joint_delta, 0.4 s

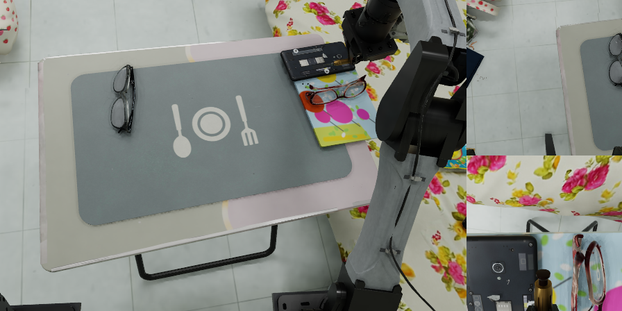R joints -9 137 126 -76 3 67, 469 -346 65, 4 -6 -100, -97 -24 -2, 10. L joints 14 77 98 -83 7 10, 277 307 305, 48 -1 -88, 3 -100 3, 92. Camera -9 0 714, 38 -13 -92, -5 -99 12

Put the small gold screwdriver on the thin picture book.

R499509412573483504490
